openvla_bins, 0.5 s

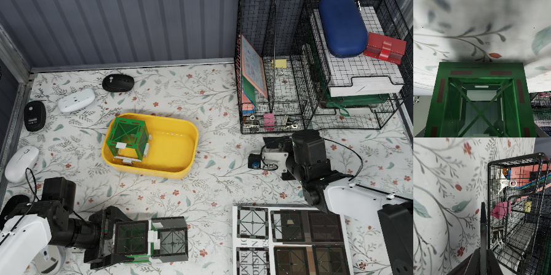R 201 26 914, -15 -34 93, -2 -94 -34, 6. L -176 236 791, 72 31 62, -5 -87 50, 77. Camera 864, -1 -49 -87

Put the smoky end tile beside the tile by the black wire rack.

128 129 128 128 128 128 0 128 128 128 128 128 128 101
